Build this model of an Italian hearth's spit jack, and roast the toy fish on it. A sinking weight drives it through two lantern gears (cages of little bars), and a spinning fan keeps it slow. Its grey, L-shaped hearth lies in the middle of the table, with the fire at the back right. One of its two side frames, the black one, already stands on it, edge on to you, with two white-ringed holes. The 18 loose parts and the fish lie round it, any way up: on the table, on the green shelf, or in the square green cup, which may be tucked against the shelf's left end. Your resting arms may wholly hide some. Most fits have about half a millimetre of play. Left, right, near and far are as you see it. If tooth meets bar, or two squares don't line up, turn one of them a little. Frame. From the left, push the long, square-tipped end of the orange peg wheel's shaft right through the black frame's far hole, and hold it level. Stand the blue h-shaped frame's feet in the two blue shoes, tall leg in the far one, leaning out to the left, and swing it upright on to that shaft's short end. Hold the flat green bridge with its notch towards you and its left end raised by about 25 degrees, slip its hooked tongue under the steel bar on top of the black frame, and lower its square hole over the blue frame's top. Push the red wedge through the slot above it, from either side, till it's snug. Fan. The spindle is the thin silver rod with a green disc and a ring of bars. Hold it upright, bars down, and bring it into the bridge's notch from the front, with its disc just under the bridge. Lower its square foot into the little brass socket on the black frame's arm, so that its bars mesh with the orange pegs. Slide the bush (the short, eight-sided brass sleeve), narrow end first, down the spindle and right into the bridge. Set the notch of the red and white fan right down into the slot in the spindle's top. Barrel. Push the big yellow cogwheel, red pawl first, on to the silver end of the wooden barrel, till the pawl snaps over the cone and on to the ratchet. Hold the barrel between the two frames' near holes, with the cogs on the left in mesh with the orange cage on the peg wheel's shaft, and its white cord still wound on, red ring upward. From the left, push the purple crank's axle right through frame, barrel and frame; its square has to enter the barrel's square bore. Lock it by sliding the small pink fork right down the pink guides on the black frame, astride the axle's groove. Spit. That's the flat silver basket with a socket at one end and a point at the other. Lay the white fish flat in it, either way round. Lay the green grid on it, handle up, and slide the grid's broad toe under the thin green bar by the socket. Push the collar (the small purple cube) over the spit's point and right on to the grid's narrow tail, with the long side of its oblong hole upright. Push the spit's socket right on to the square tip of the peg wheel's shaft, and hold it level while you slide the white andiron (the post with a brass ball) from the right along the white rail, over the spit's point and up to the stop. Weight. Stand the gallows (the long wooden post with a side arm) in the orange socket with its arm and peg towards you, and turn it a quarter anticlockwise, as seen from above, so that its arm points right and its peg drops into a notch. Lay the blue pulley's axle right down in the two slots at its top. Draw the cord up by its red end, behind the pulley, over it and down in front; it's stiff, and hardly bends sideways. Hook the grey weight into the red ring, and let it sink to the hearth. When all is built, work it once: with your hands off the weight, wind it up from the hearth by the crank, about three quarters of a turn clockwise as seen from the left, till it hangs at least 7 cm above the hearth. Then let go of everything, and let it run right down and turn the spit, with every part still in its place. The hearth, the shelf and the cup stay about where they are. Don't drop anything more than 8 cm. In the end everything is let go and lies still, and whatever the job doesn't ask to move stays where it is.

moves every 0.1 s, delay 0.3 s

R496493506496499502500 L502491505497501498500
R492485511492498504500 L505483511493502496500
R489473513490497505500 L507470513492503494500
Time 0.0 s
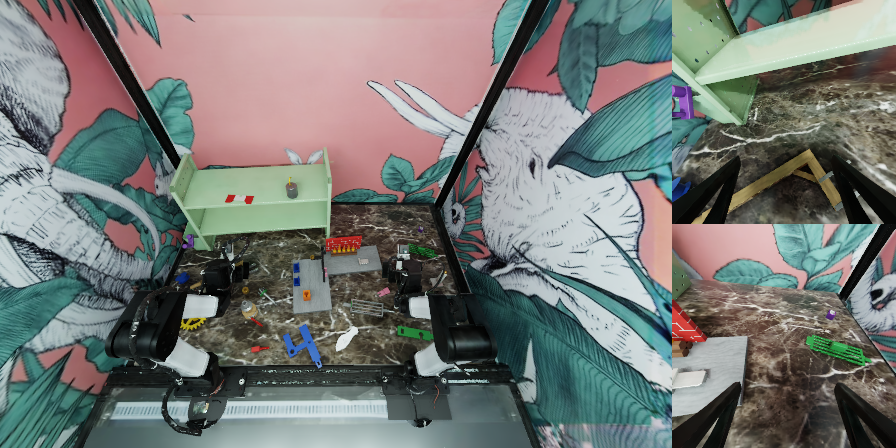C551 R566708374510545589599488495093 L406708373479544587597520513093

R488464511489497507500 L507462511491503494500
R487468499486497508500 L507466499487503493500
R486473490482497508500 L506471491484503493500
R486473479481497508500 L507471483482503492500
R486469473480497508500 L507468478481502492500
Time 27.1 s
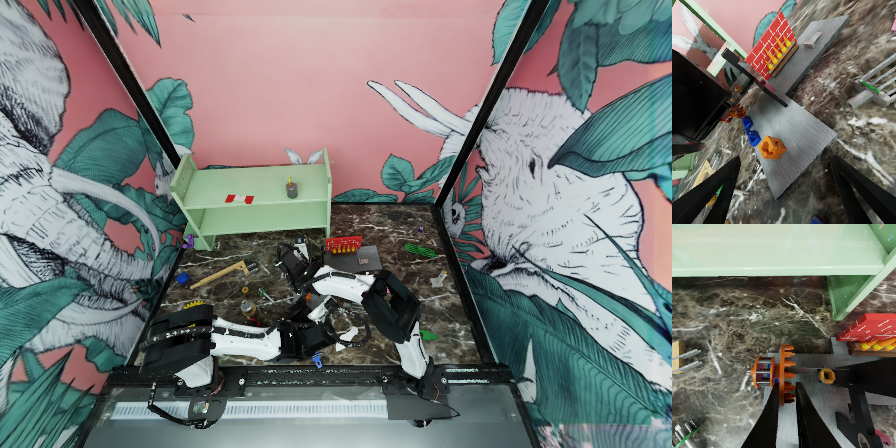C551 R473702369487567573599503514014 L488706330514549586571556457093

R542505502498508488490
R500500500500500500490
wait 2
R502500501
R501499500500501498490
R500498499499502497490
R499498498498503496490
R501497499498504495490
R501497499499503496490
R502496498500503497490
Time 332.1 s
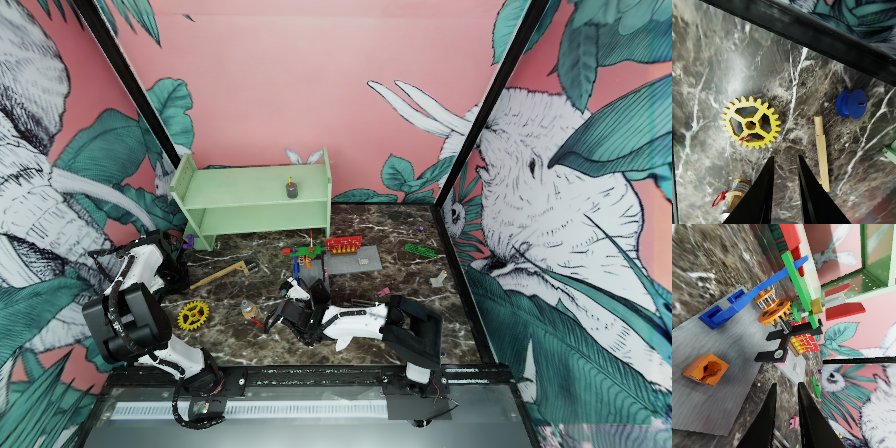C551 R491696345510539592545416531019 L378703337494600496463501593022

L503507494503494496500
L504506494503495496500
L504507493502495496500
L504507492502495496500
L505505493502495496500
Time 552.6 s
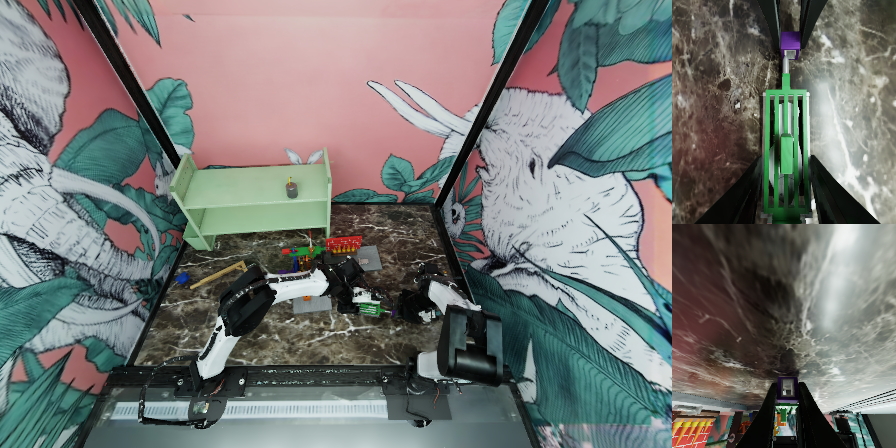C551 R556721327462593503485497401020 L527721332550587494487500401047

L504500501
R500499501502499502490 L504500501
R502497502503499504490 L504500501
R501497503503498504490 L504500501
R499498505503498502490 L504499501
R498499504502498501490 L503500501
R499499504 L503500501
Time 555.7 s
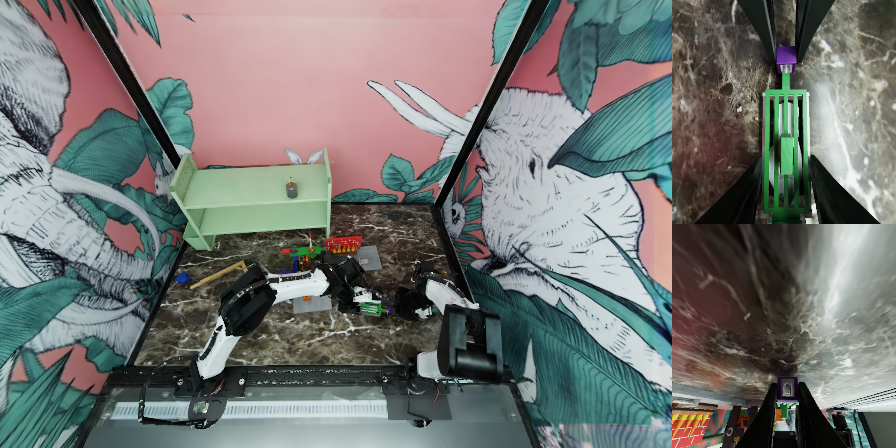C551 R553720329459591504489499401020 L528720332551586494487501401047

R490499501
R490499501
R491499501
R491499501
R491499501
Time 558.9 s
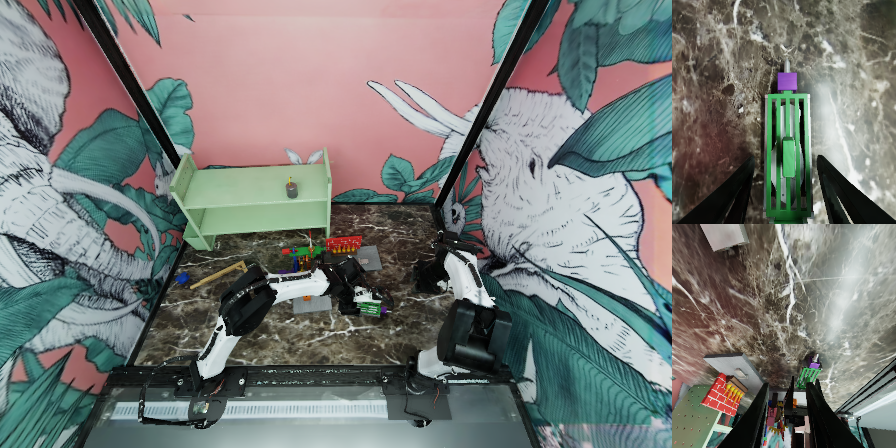C551 R571698343475596508493507400035 L529720333552586494487502401063

R542496512496491490500 L514502494
R541497511495491490500 L512503495498499500500
R538499510495492491500 L509503496
R530500504495493492500 L507502497
R525503500495493492500 L506500498
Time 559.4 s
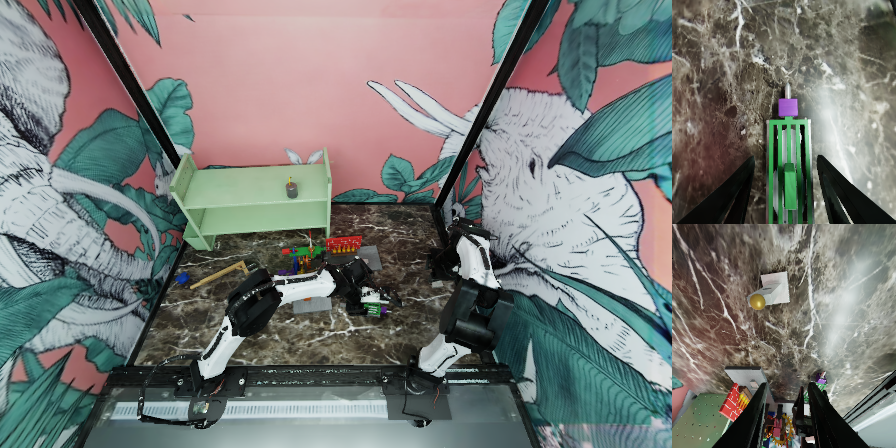C551 R586695352484598507500507400040 L535719332553584494486502401063

R522505498495493492500 L504499498
R522506498495494493500 L502499498
R521506498495495493500 L502499498
R519504498496496494500 L502499499
R517503498496496494500 L502499499
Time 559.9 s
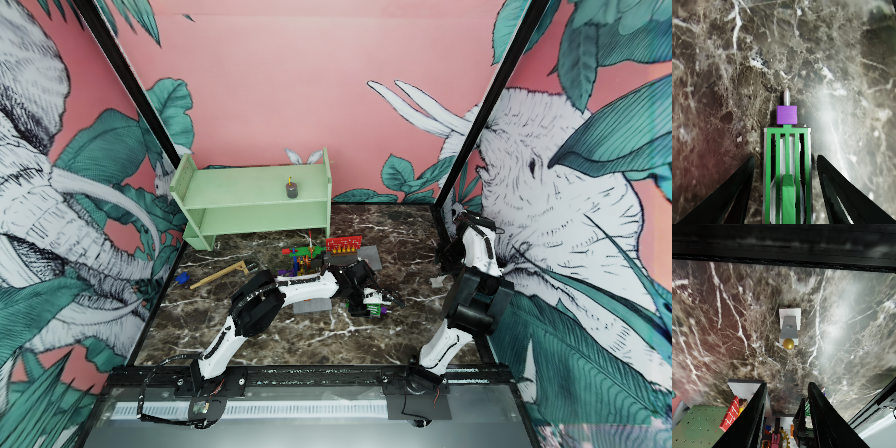C551 R595695357491599504507505400040 L537720331553584494487501401063

R516503498496496494500 L502499499
R516504497496496494500
R516504497496497494500 L499501498
R514503496497497495500 L499501499
R512502496497498496500 L499501499
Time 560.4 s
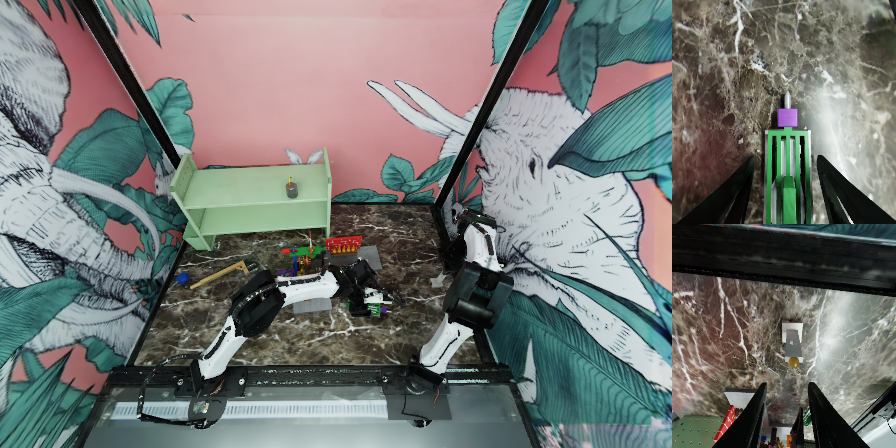C551 R599697359495600502511502401040 L538720331554584494487501401063

R510501496498498497500
R509501496498499497500
R508501496498499497500
R508501496498499497500
R507501496498499497500
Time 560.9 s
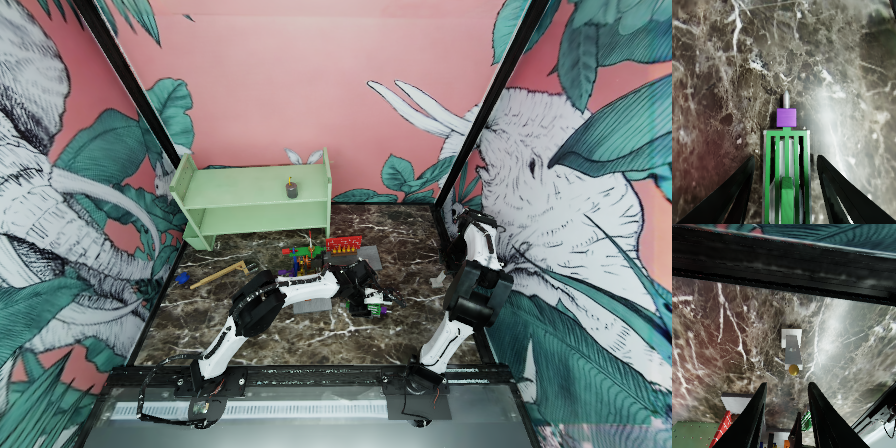C551 R601697359497600501513501401040 L538720331553584494487501401063

R505501497
R503500498
hold
hold
hold
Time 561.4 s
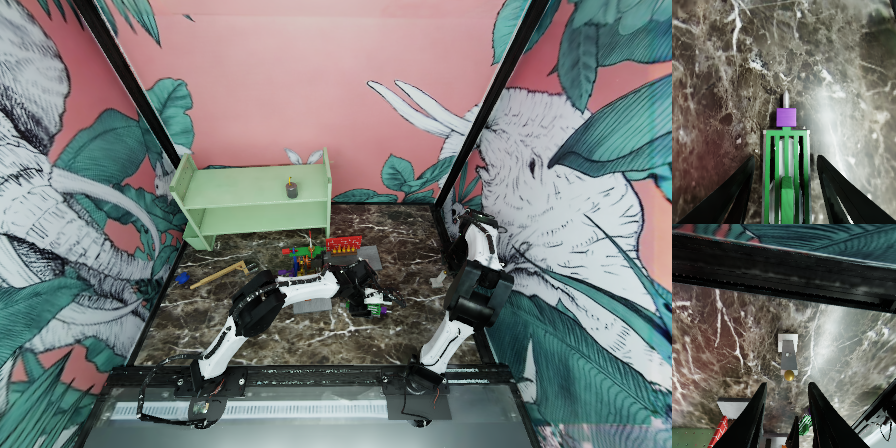C551 R603698358500600499514499401040 L538720331553585494487501401063

hold
R498514500
R496526500
R496527499
R497529500
R499525504
R499526504
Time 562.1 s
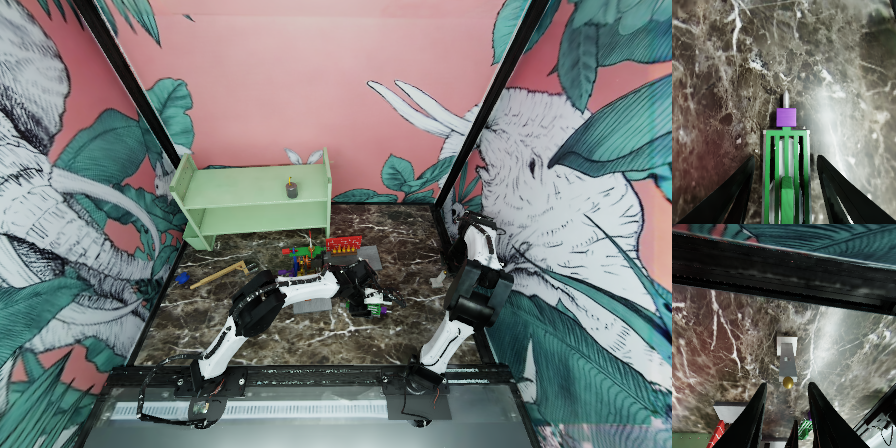C551 R603701357500600498514498401040 L538720331553585494487501401063

R499520503
R499518502
R499516502
R498516501
R497516500
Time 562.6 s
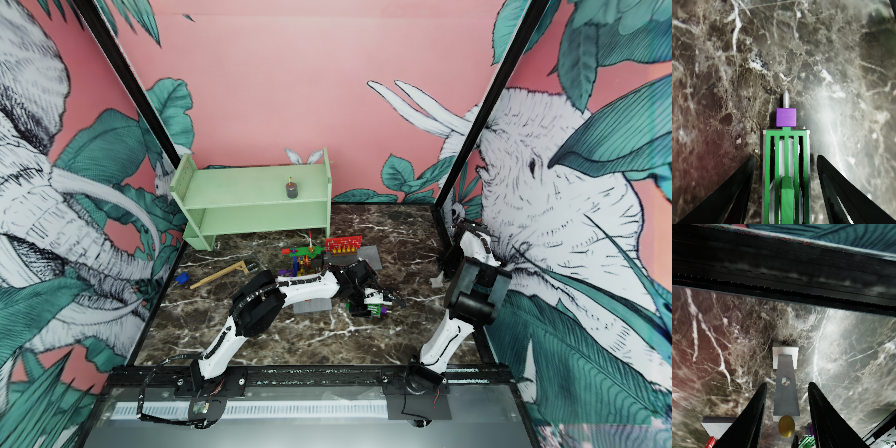C551 R603709357500600498514498401040 L538720331553585494487501401063

R497515500
R497515499
R497515499
R497513499
R497510499
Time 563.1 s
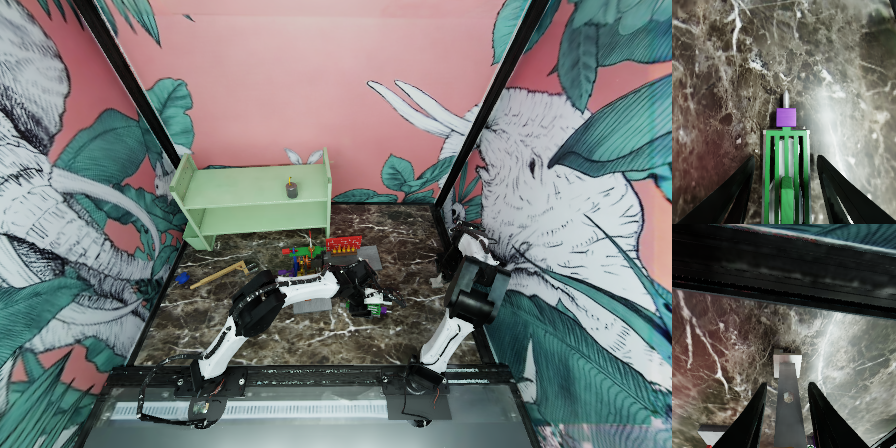C551 R603713357501600499514499401040 L538720331553585494487501401063

R497507499
R497506499
R496506498
R496506498
R496505498
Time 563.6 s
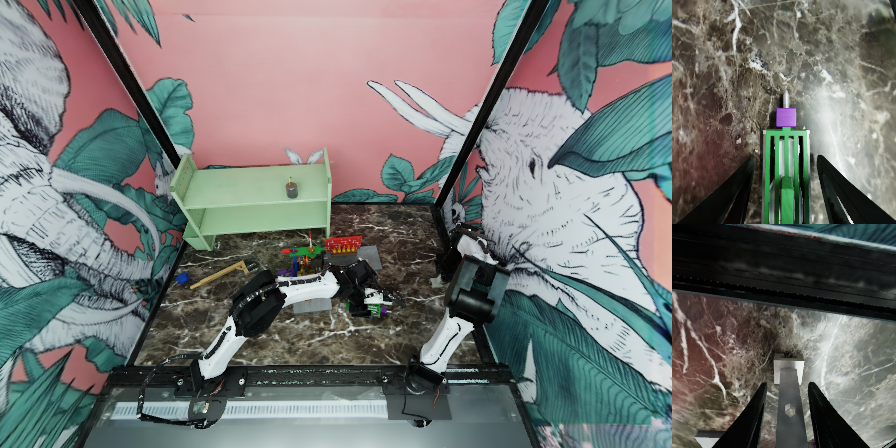C551 R604715358501600499514499401040 L538720331553585494487501401063

R498503499
hold
hold
hold
R499500500500501501460 L500500500500500500460
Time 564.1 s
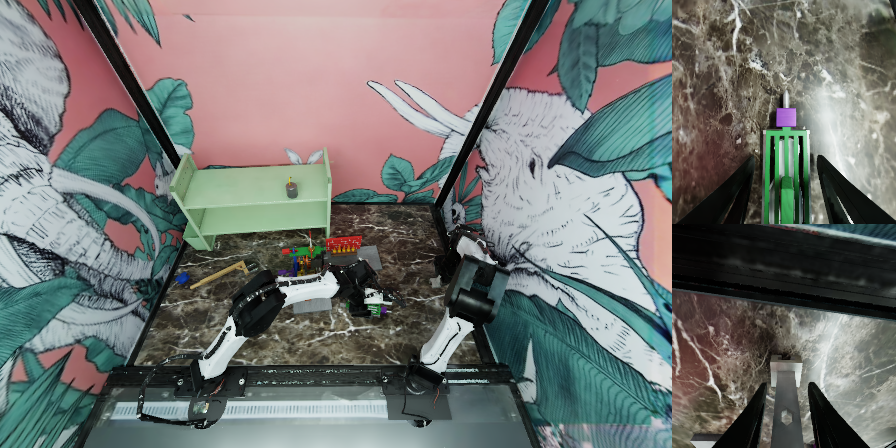C551 R603716357501600498514498401040 L538720331553585494487501401063

R499500500500501501460 L500500500500500500460
R499500500500500501481 L500500500500500500460
R499500500500500501481 L500500500500500500460
R499500500500500500481 L500500500500500500460
R497491500
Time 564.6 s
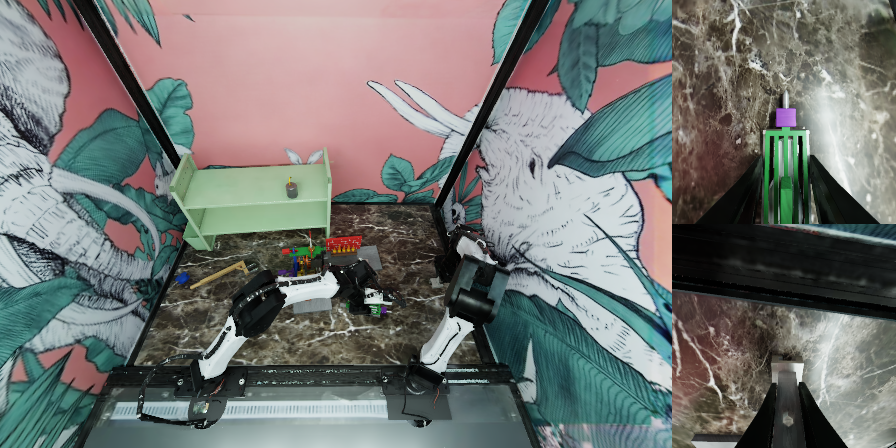C551 R603716357501600499514499401020 L538720331553585494487501401046

R495482501
R484477508500501501490
R473471517500503501490
R466475527502504500490
R464482529501505500490
R472491521500506500490
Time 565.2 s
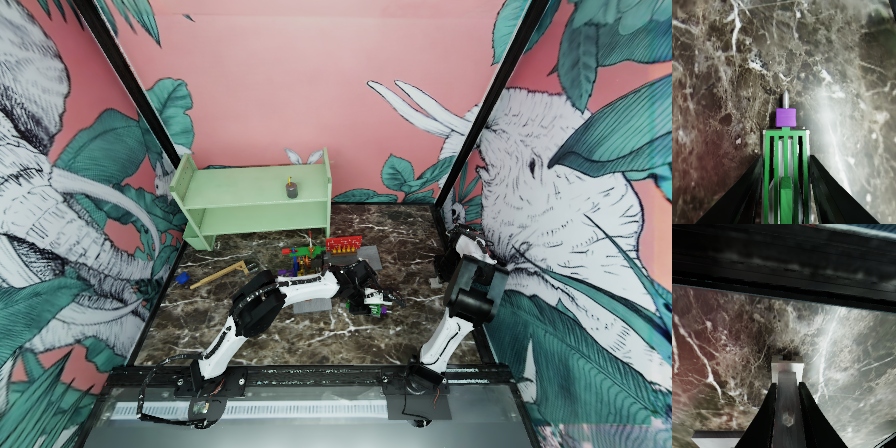C551 R601714357500600497513497401020 L538720331553585494487501401047

R474497520499507500490
R476497520500507500490
R478496522501506499490
R484494517501504499490
R487495513501504499490
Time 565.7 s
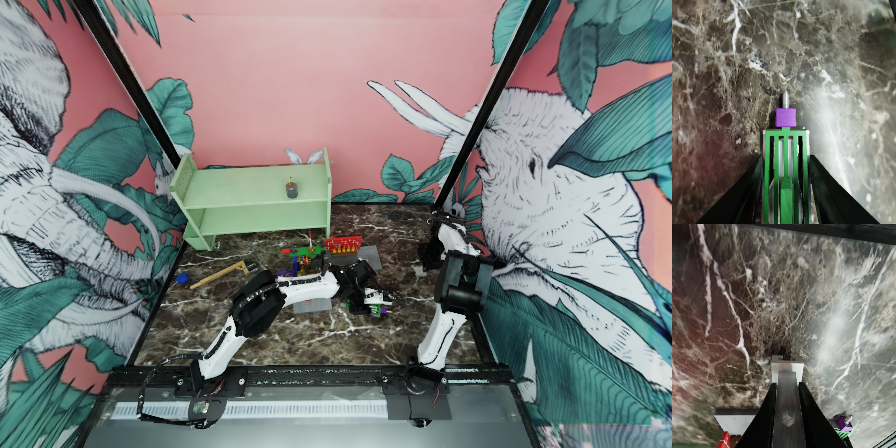C551 R587711367499600498510498401020 L538720331553585494487501401047

R490497510501504499490
R490498510501504499490
R490498511501503499490
R491496512502502499490
R493495511502502499490
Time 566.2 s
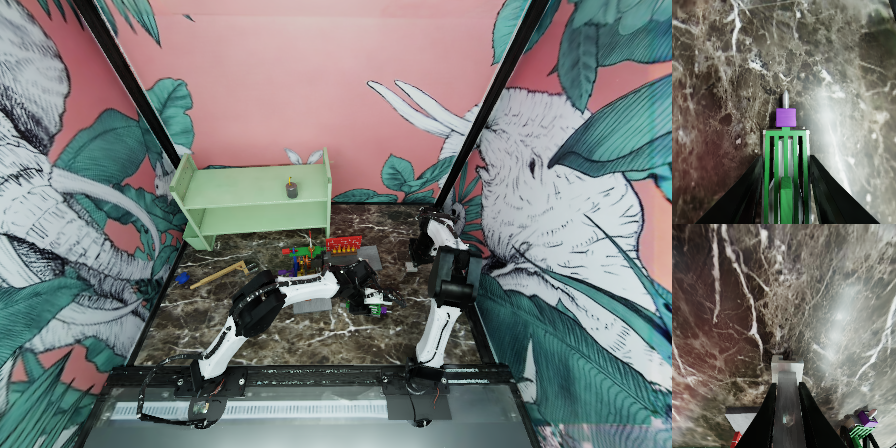C551 R580713372499600497505497400020 L538720331553585494487501401047

R494495510502502499490
R495495511502502499490
R494496510
R496494509
R498493507
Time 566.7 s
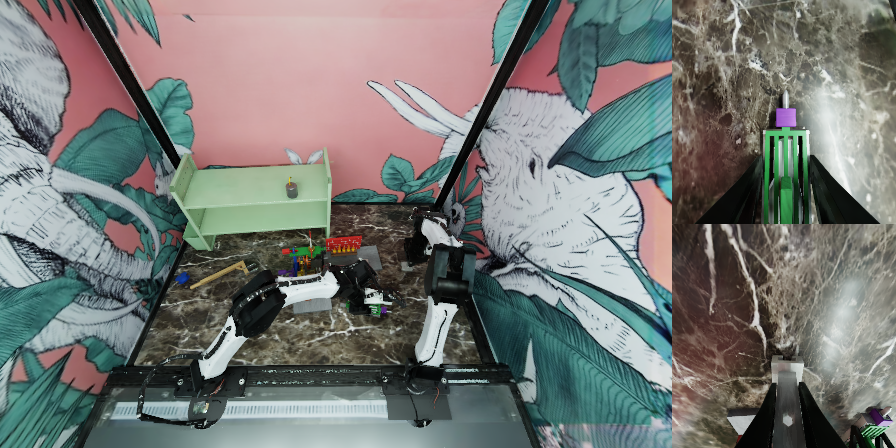C551 R577715375499600496503496400020 L538720331553585494487501401047

R500492507503500499490
R500492506
R500492506
R500492505
R500494504
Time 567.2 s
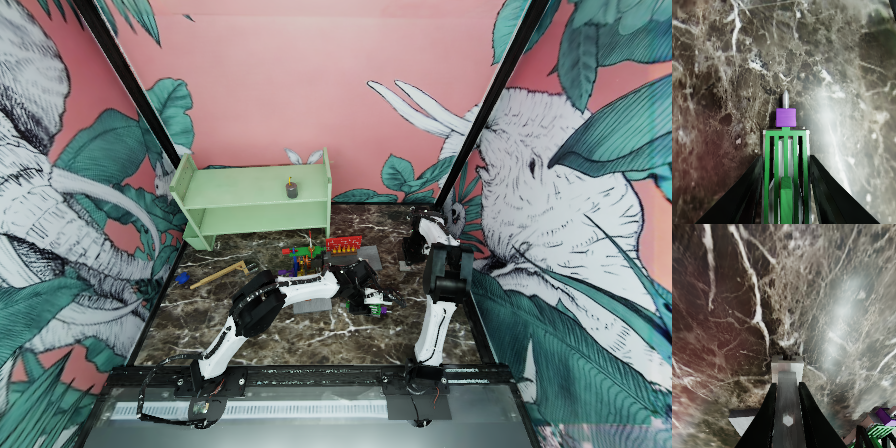C551 R576716376499600496502496400020 L538720331553585494487501401047

R500496501
R501497500
R501497500
R501497500
R501497500
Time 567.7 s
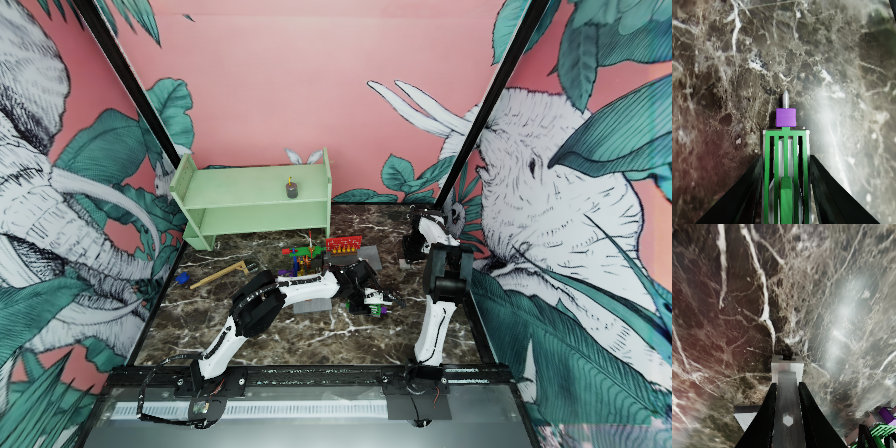C551 R575714377499600498502498400020 L538720331553585494487501401047

R501497500
R501497500
R501497500
R501497500
R501498500
R500498500
R500498500
R500498500
R500498500
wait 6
R500503499
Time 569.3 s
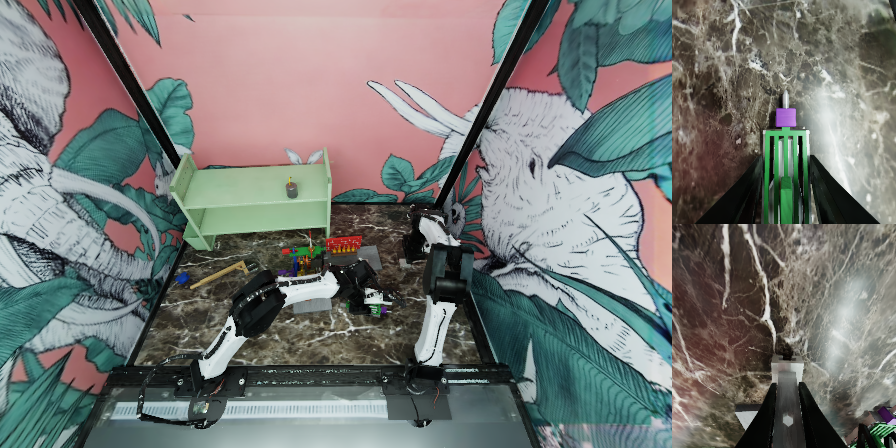C551 R576714377499600498502498400020 L538720331553585494487501401047

R500505499
R500507499
R500509499
R500511499
R500512499
R500513499
R500514499
R500513499
R500511499
R500510500
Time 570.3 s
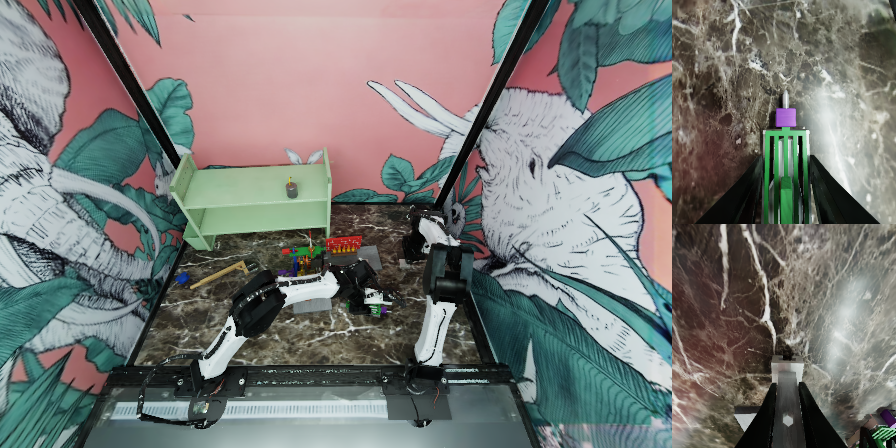C551 R576715377500600499502499400020 L538720331553585494487501401047

R500510499
R500510499
R500509498
R500507499
R500506499
